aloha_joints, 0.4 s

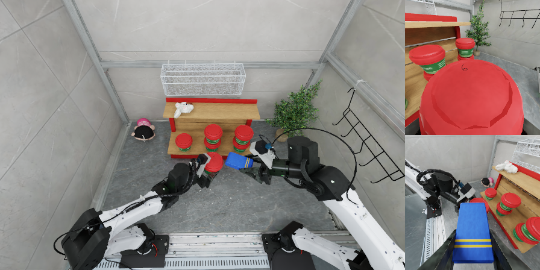R joints 29 55 71 -47 -32 -18, 192 -92 349, 37 83 -43, 92 -40 1, 50. L joints -45 67 33 21 6 1, 261 19 212, 61 -76 -24, -78 -63 1, 77. Camera -118 64 879, 64 -1 -77, -1 -100 0
[-0.786, 1.168, 0.567, 0.360, 0.107, 0.021, 0.81, 0.515, 0.958, 1.246, -0.817, -0.565, -0.319, 0.53]

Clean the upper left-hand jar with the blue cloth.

[-0.787, 1.142, 0.588, 0.404, 0.109, 0.019, 0.38, 0.517, 0.951, 1.241, -0.839, -0.568, -0.307, 0.07]
